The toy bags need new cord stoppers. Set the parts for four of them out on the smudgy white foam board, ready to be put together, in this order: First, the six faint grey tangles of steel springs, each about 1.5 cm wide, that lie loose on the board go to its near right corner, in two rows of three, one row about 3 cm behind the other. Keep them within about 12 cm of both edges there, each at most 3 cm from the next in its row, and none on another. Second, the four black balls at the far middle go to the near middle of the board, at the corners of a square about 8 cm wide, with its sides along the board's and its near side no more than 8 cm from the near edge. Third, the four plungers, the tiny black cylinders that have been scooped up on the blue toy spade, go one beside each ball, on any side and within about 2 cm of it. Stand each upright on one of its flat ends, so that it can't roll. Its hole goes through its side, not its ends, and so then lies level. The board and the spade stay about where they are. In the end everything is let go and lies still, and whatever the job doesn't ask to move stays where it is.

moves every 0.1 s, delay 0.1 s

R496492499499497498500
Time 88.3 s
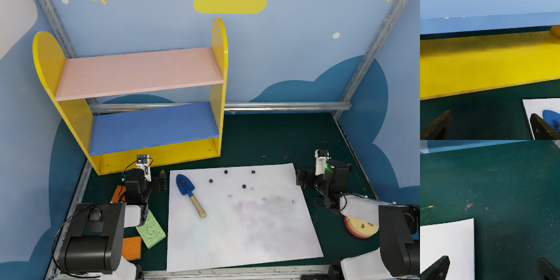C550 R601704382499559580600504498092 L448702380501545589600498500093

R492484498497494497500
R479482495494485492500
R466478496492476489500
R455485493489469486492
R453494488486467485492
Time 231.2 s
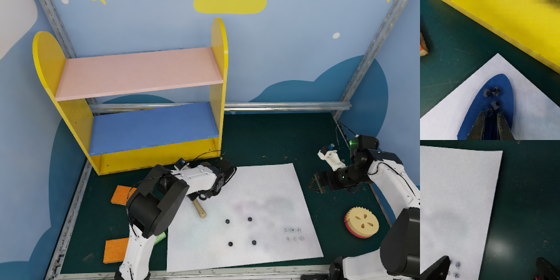C550 R602692360474593527594518528091 L480712372445570546565500576015

L497500501
L497499502
L498499502
L498499501
L499498501
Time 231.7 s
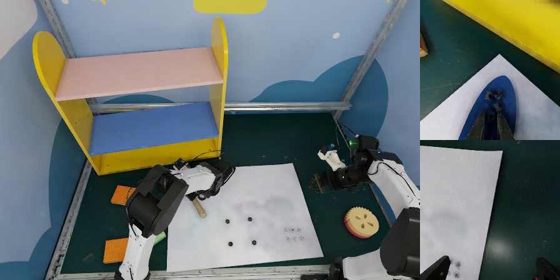C550 R602692360474593527594518528091 L479713372445570546565501576015

hold
L500498501
L500498501
L499498501
L500498501
L500498501
L500498501
L500498501
L500498501
L500498501
L500498500500500500495
L500498500500500500495
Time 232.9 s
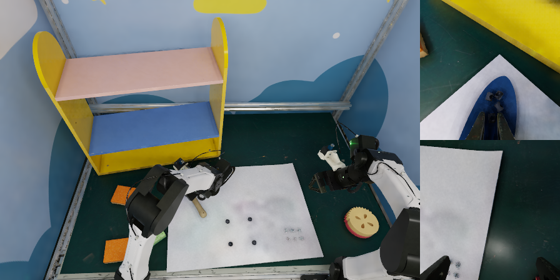C550 R602692360474593527594518528091 L479713372445570546565501576014

L500498500500500500495
L500498500500500500495
L500498500500500500495
L500498500500500500495
L500498500500500500495
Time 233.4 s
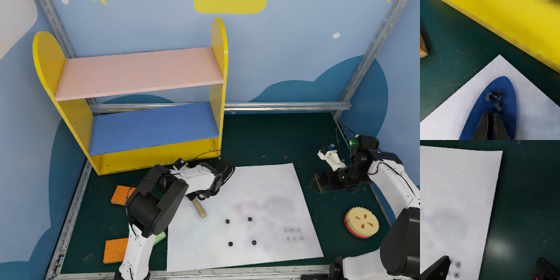C550 R602692360474593527594518528091 L479713372445570546565501576007

L500498500500500500495
L500498500500500500508
hold
hold
hold
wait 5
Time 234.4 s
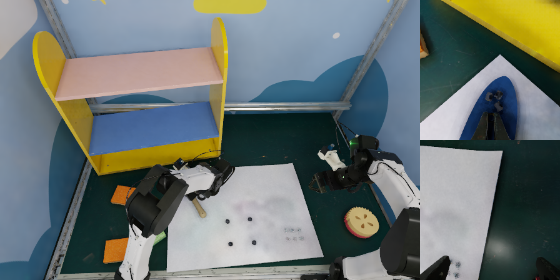C550 R602692360474593527594518528091 L479713372445570546565501576007

hold
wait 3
L501490501
L501480501
L505469497497501495500
L509462492493501492500
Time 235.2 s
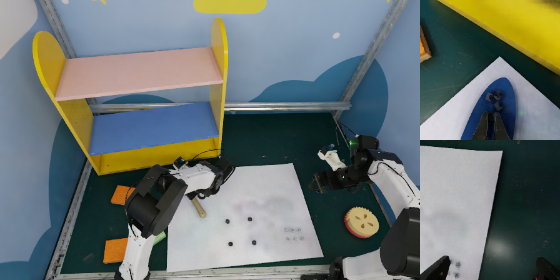C550 R602692360474593527594518528091 L479710372445570546565502576007

L518471480485502485500
L525484470477503480500
L529499460470505476500
L533507455467505474500
L536508453467505472500
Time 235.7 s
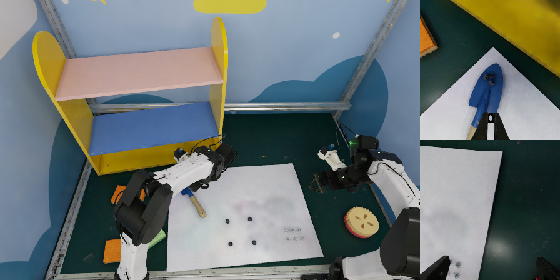C550 R602692360474593527594518528091 L486698368461585535567500574007

L539507454467505471500
L541505454467505470500
L542503455468505469500
L543503454468505469500
L544503454467505469500
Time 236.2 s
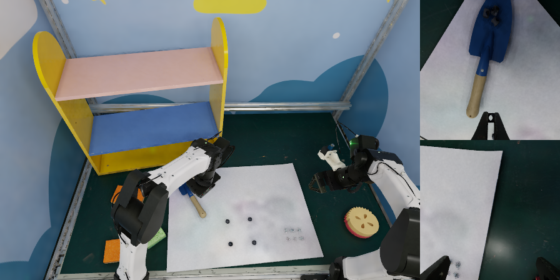C550 R602692360474593527594518528091 L498700354493600503572503570007

L546504454470504471500
L547507455472503474500
L542518461479502482500
L536527467484501488500
L528532475489501493500
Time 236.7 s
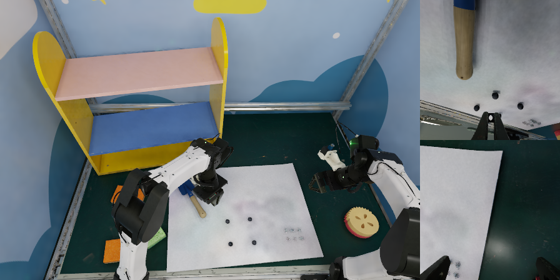C550 R602692360474593527594518528091 L510700343519596478575500566007

L523531485492499495500
L517527491493498496500
L514525493494498496500
L512520491494498496500
L510516490493499497500
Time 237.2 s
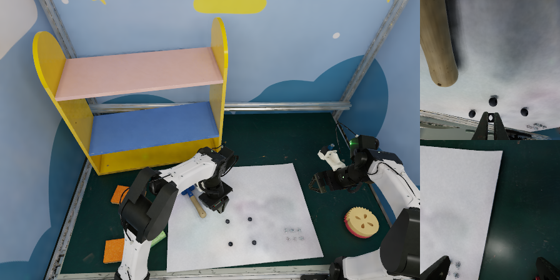C550 R602692360474593527594518528091 L515707341522595476576499565007

L510512489493499497500
L509512489493499498500
L509511489493499497500
L509511489493499497500
L509511489493499497500
L509511489493499498500
L508511489493499498500
L507510489494499498500
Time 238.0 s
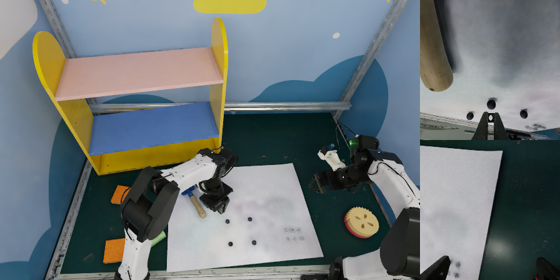C550 R602692360474593527594518528091 L515708340523594475576499565007

L506507491495499498500
L506507491495499498500
L506506491495499498500
L505506491495499499500
L505506491495499499500
L505506491496500499500
L505506491496500499500
L505506491496500499500
L505506492496499499500
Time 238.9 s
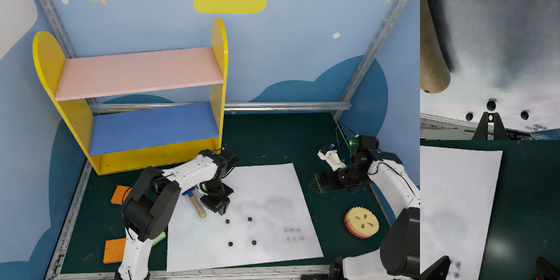C550 R602692360474593527594518528091 L516709340523594474575499566007

L504506492496499499500
L504505493496499499500
L503505494496499499500
L503505494496500499500
L503505494496500499500
L503505495496500499500
L503505495496500499500
L503504495497500499500
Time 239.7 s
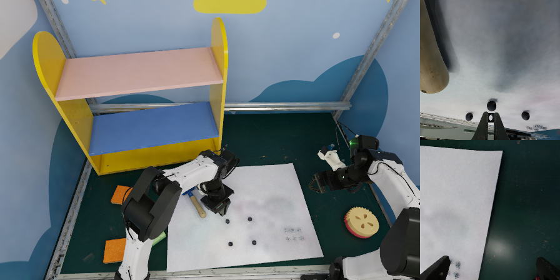C550 R602692360474593527594518528091 L516709339524593473575500566007

L503504495497500499500
L503503495497500499500
L503503495497500499500
L503503495497500499500
L503503495497500499500
L503503495497500499500
L503503495
L502503496
L501502498
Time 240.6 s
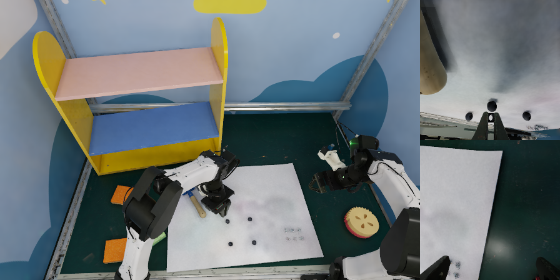C550 R602692360474593527594518528091 L517710338524593471575501566007

L500502499
hold
hold
hold
hold
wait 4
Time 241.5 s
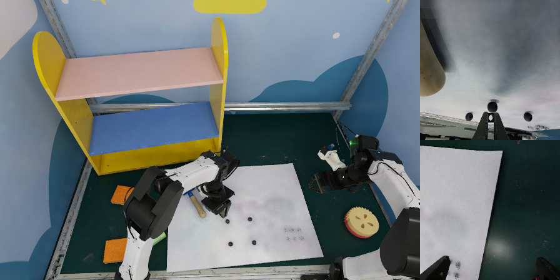C550 R602692360474593527594518528091 L517710338524592471575501566007

hold
L500502500
L500505500
L501507500
L501507501
L502506501
L502505501
L502505501
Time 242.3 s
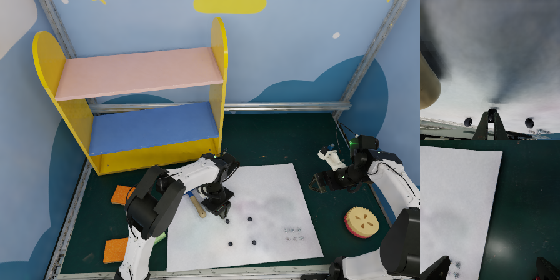C550 R602692360474593527594518528091 L517713338524592470575502566007

L502504500
L502504500
L502504500
L501503500
hold
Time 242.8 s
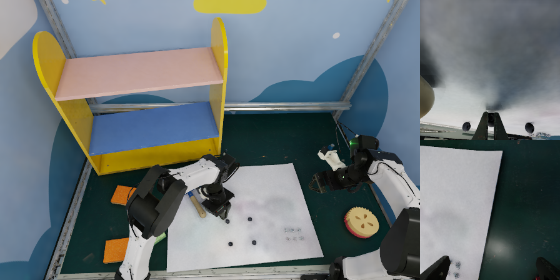C550 R602692360474593527594518528091 L517715338524592470575501566007

hold
hold
hold
L501499500500500500523
L501500500500500500523
L503500502501500499513
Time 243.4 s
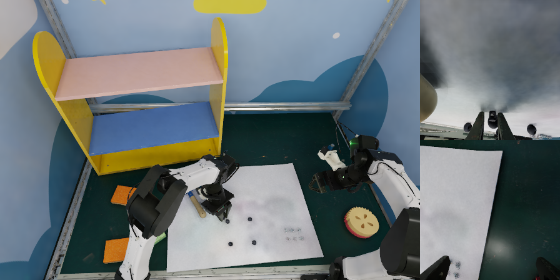C550 R602692360474593527594518528091 L517715337523592469575503566022

L506500505503500497500
L506500505503500497500
L506500505503500497500
L504491507503500497500
L502481509503500498500
L497469514507498503500
L492457518511495509500
L480455523516492519500
L469456525520489526500
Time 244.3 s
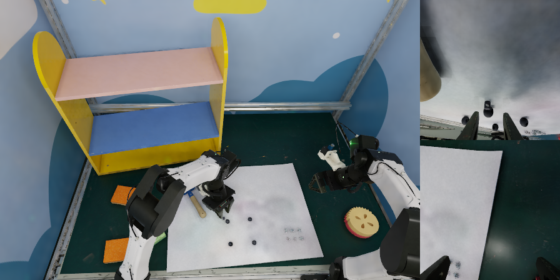C550 R602692360474593527594518528091 L517710341521594474573503568029

L460464527522487531500
L453470529523486534500
L449474531523485535500
L448476534524485536500
L448479535525485537500
